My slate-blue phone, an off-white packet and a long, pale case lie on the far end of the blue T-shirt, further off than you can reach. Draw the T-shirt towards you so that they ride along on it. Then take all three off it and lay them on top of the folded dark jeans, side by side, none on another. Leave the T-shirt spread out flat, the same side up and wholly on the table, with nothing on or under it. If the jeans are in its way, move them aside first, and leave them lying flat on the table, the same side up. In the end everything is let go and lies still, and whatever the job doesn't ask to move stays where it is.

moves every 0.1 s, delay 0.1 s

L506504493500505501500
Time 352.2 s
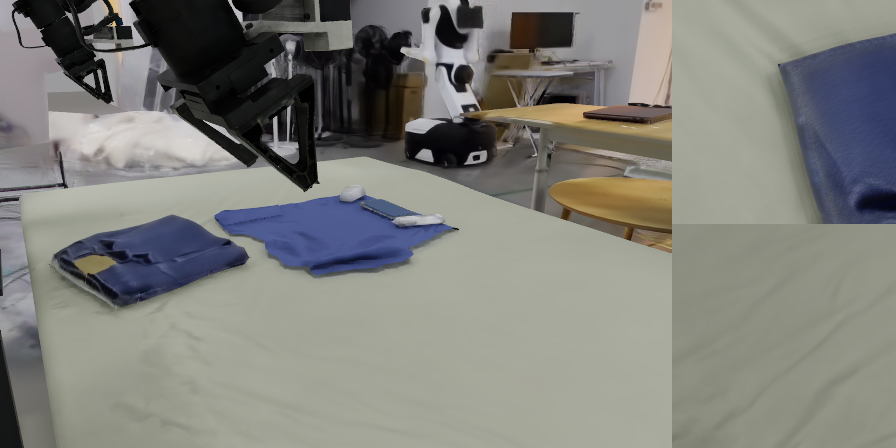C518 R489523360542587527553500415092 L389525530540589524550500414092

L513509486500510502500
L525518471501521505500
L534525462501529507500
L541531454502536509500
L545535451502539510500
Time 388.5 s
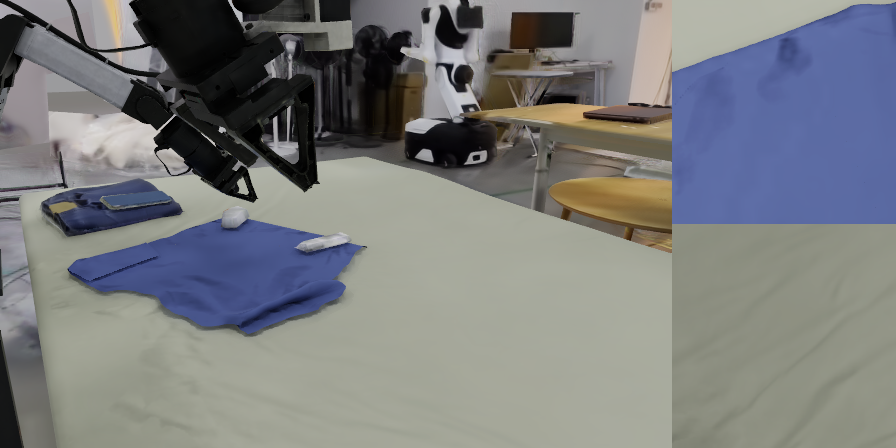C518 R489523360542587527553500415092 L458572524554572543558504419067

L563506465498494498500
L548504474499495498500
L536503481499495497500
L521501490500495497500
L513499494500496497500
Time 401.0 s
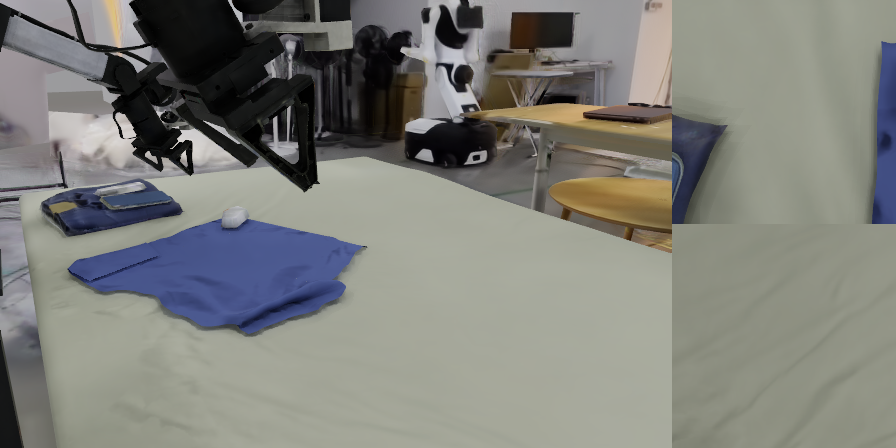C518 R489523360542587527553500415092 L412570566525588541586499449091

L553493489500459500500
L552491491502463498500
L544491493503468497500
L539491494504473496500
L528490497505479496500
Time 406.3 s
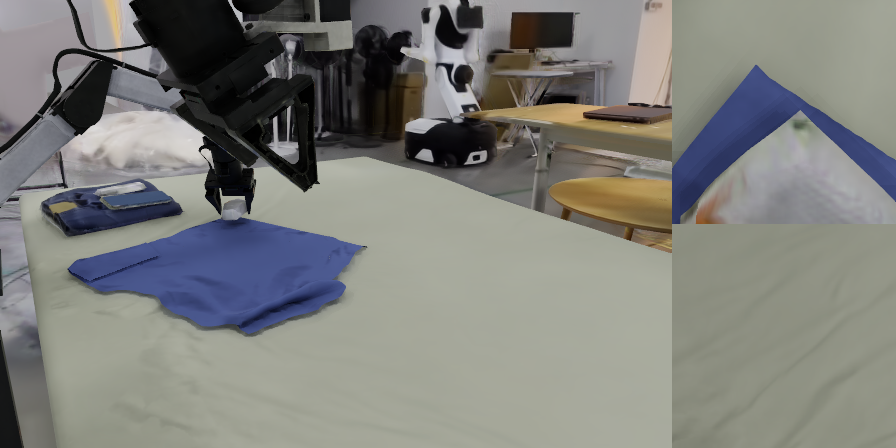C518 R489523360542587527553500415092 L442589564503592539600497500060

L504439504509499489500
L503456503507499493500
L502463503506499494500
L503463503506499493500
L504463504507499493500
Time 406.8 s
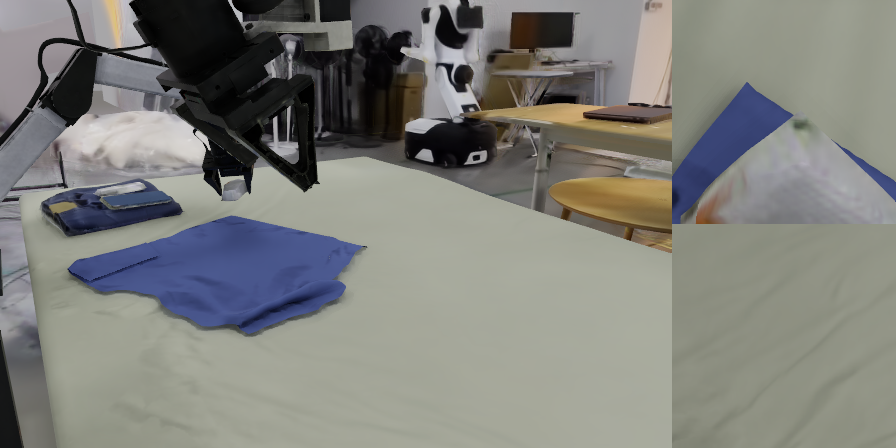C518 R489523360542587527553500415092 L443581564508591542600492499060

L504463504507499493500
L504463504507499493500
L504467503506499494500
L503477502504500496500
L503491500
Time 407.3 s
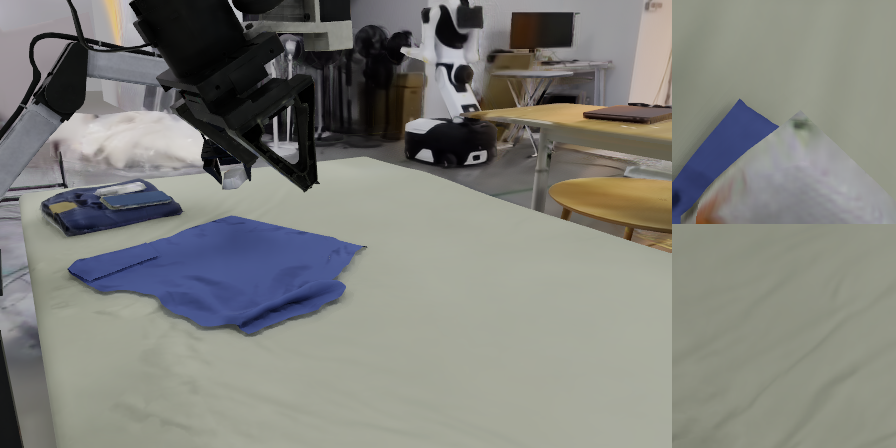C518 R489523360542587527553500415092 L443573566512588546599487499060

L502501498
L501504498
L501504499
L501504499
L501504499
L500504500
L500504500
L500504499
L500504499
L500504500
L492502504499502501500
L483500507499505501500
L464497514499511503500
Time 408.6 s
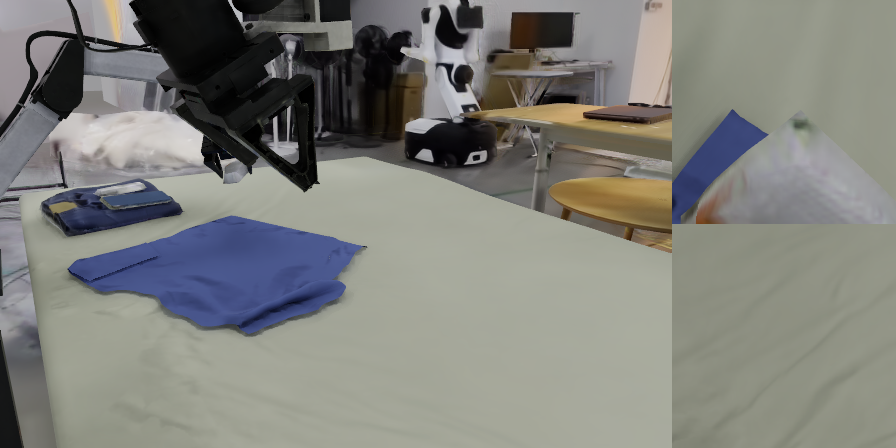C518 R489523360542587527553500415092 L444571566514587548599485498060

L445489521498515505500
L433480528499520505500
L431478528499524504500
L431487525498528505500
L432495522497531506500
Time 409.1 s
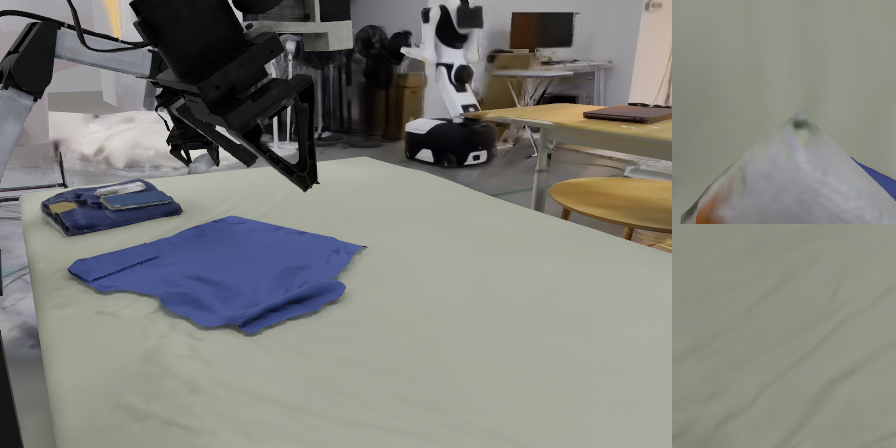C518 R489523360542587527553500415092 L420567579516588545598490484060

L434502521497533507500
L435504520497534506500
L437504519498535505500
L437503518498535504500
L439503518498535504500
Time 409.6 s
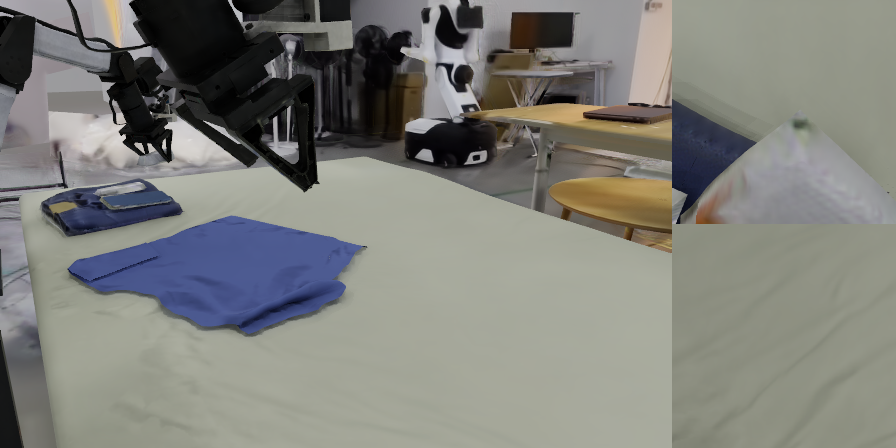C518 R489523360542587527553500415092 L389568593520591536590498456060

L441501523499535503500
L448506528500534501500
L451516526499532501500
L464528518499525500500
L475535514499519498500
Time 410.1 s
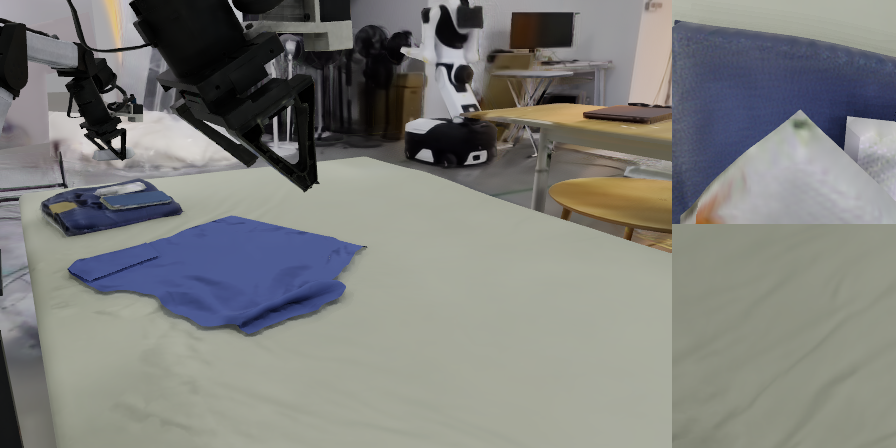C518 R489523360542587527553500415092 L360569604523594526572502430060

L491536506499513497500
L500537502499509496500
L504535495497506495500
L504535490494504495500
L503532490494503496500
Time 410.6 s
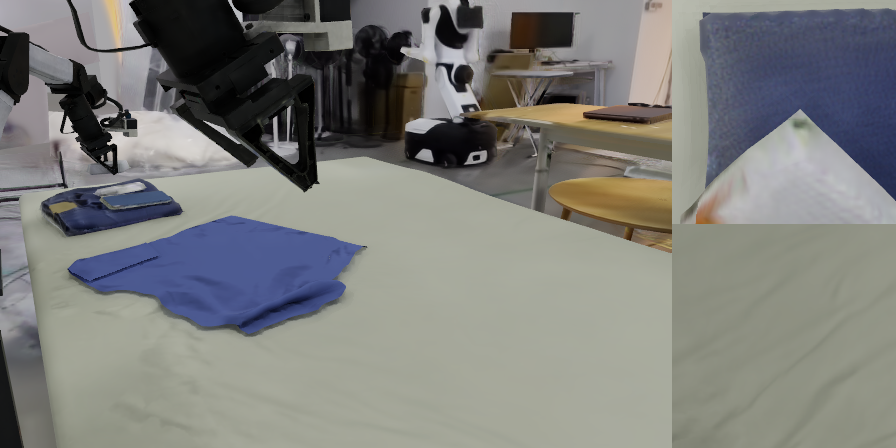C518 R489523360542587527553500415092 L355578609525593528563506422060

L503531491494502496500
L503526491494501496500
L502522491494501496500
L502518491494501496500
L502517491495501496500
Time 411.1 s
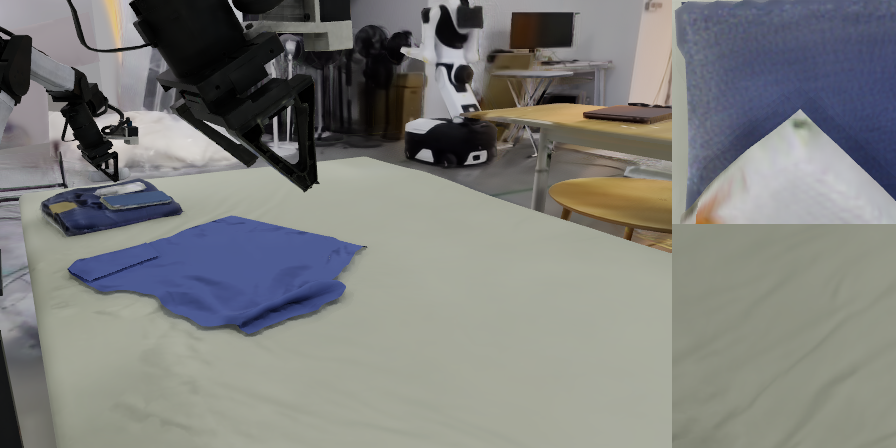C518 R489523360542587527553500415092 L355582609525593527562506422060

L503517491495501496515
L503517491495501496515
L502513493495501496508
L501510495496501498500
L500507496
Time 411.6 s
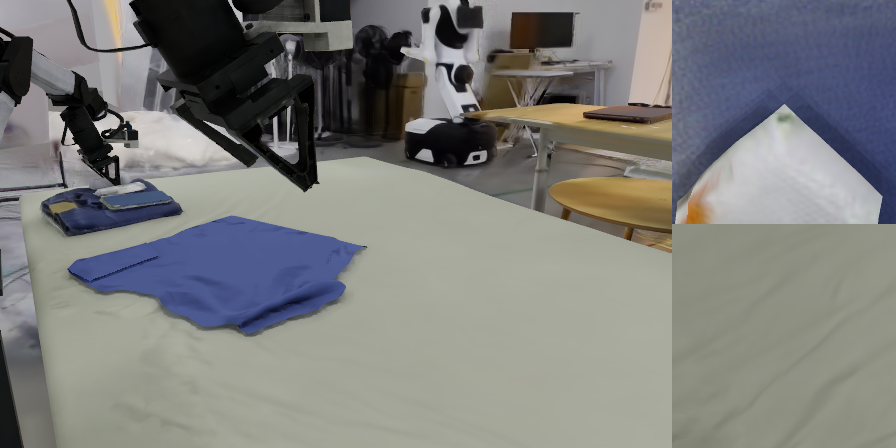C518 R489523360542587527553500415092 L356586608528593524562501421074

L500503497
L500490499502500499500
L500480500505500499500
L500457502508500499500
L500433504511500499500
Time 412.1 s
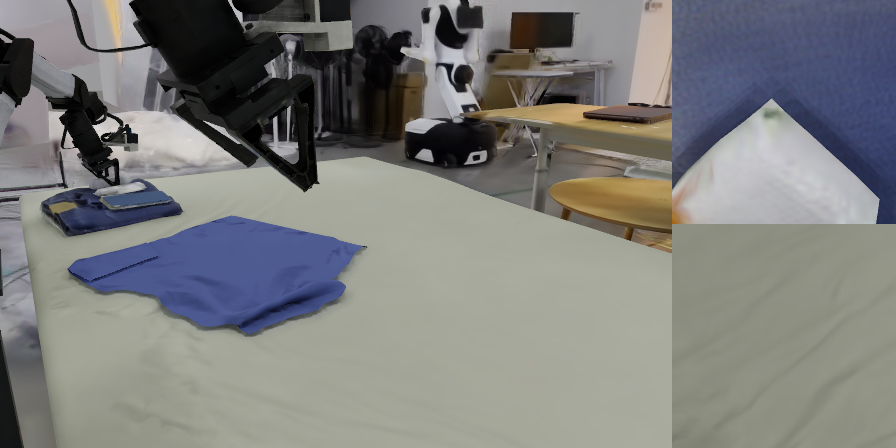C518 R489523360542587527553500415092 L356586606529593522561499421074

L500412495511499498512
L501398490514499497512
L500399474513497496511
L500408462511496494506
L500420456509495494500
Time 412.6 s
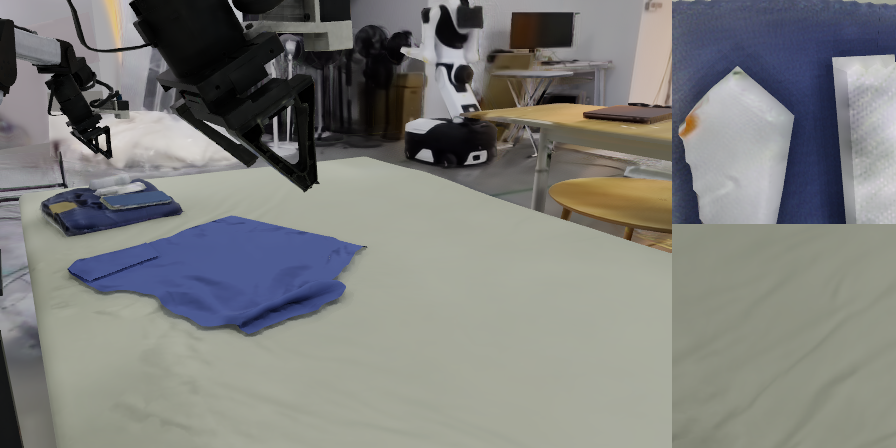C518 R489523360542587527553500415092 L356562598532592525561500421090

L499433453506494493500
L500450462504495495500
L500462472503495496500
L500476484502496497500
L500484492502497498500
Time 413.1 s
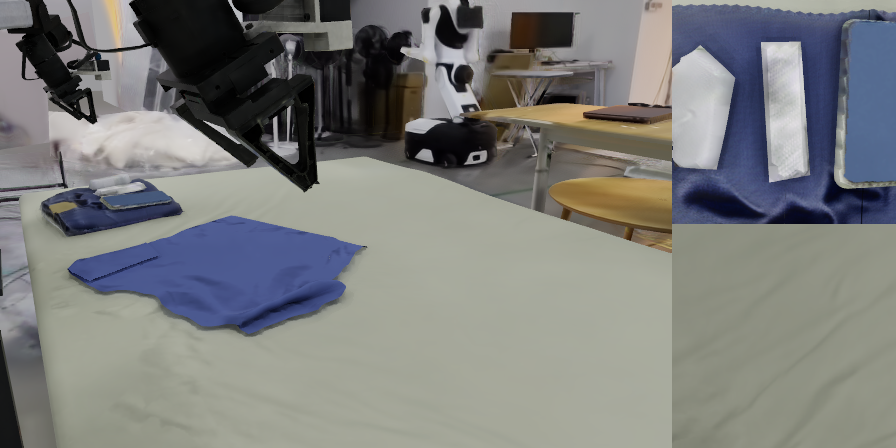C518 R489523360542587527553500415092 L356542582536588530564500423091

L499486496503497499500
L499487496503497499500
L499487496503497499500
L499487496503498499500
L499488497503498499500
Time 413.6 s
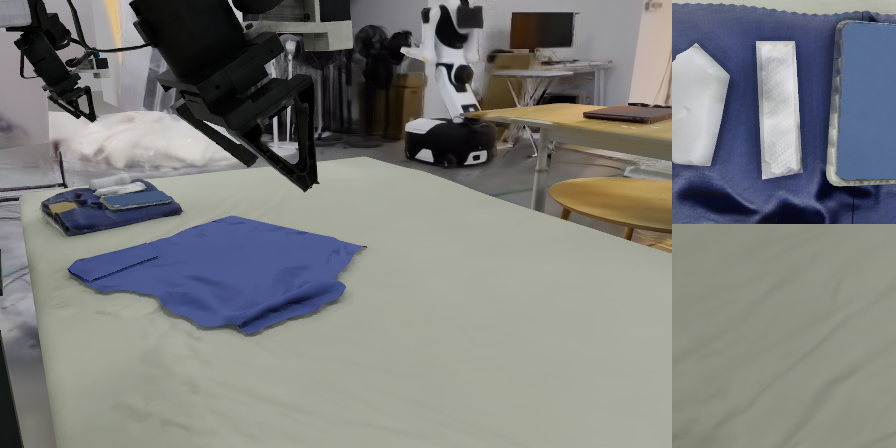C518 R489523360542587527553500415092 L356541582537588530565499424091

L500491498
L500496499
hold
hold
hold
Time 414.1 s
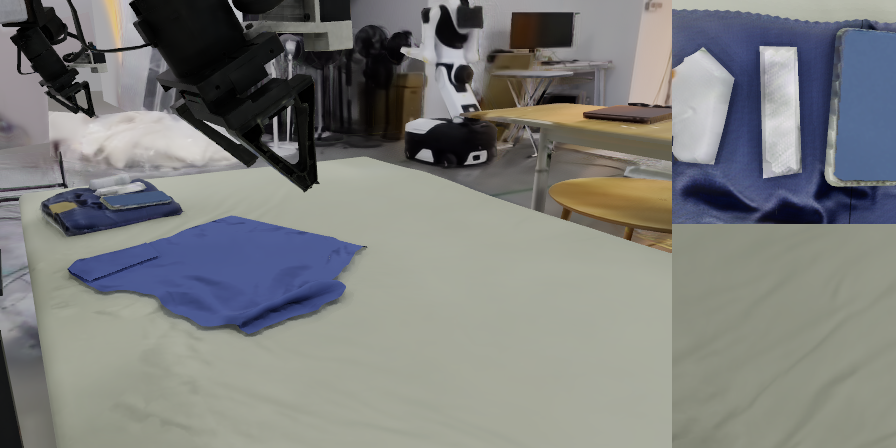C518 R489523360542587527553500415092 L356538581537587532566500425091

hold
hold
hold
hold
hold
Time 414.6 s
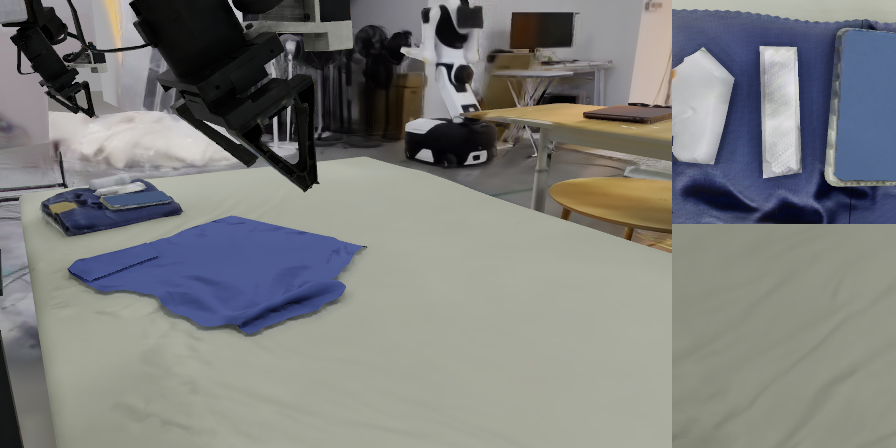C518 R489523360542587527553500415092 L356538581537587532566500425091

hold
hold
hold
hold
hold
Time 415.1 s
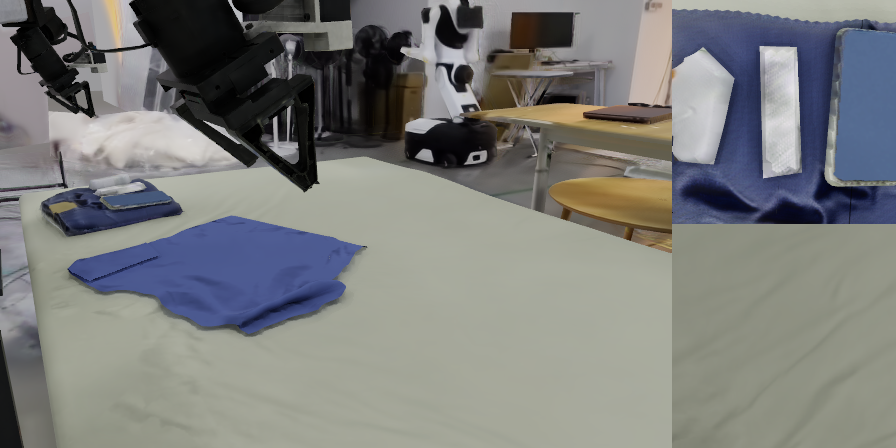C518 R489523360542587527553500415092 L356538581537587532566500425091

done
